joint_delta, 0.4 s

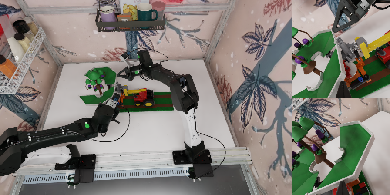R joints 28 124 99 -7 -56 2, 427 79 205, 2 96 -29, 86 -16 -49, 0. L joints -60 62 29 6 -50 8, 260 109 200, 95 -11 -29, -24 -85 -47, 0. Camera -193 -48 893, 55 -3 -83, -4 -100 0

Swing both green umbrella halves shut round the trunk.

R511523520509507508501 L518486490499517516500
